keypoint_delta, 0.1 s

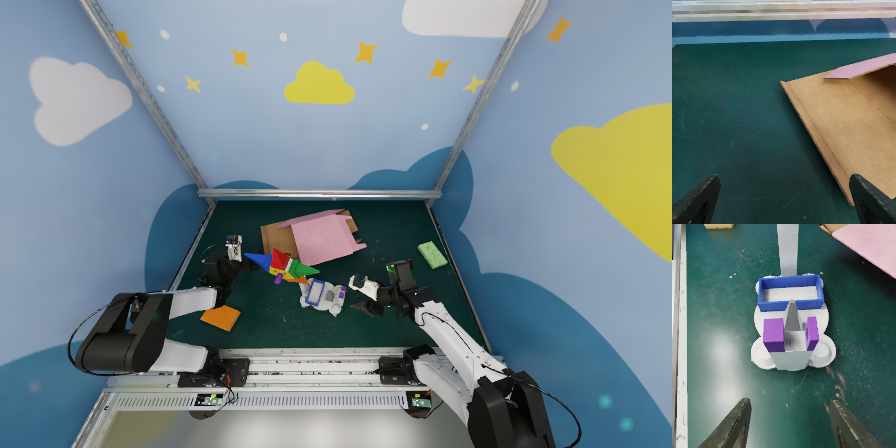R 83 702 249, -74 65 20, 28 3 96, 53. L -347 722 438, 4 44 90, 100 -2 -4, 92. Camera 800, 1 78 63, 100 -2 0

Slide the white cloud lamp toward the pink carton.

R497493503494492495491489505 L500500500
